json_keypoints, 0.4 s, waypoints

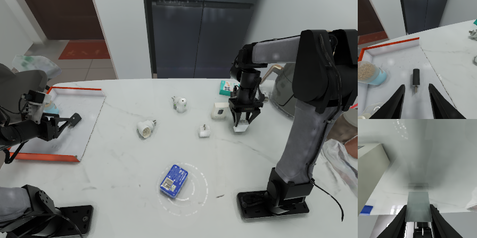R 271 -289 54, -40 -1 -91, 0 -100 2, 42. L 312 359 72, 77 -38 -52, -44 -90 2, 49. Camera -84 -2 563, 60 -8 -79, -9 -100 4
{"right": {"points": [319.9, -287.8, 163.6, 271.6, -258.4, 53.3, 271.3, -320.3, 54.3]}, "left": {"points": [220.3, 404.5, 133.8, 297.2, 327.8, 72.4, 327.2, 389.6, 71.1]}}

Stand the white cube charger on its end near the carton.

{"right": {"points": [316.0, -288.0, 154.6, 265.1, -260.6, 45.7, 265.8, -317.1, 45.8]}, "left": {"points": [219.8, 403.5, 133.9, 297.1, 327.2, 72.4, 327.1, 388.5, 71.9]}}
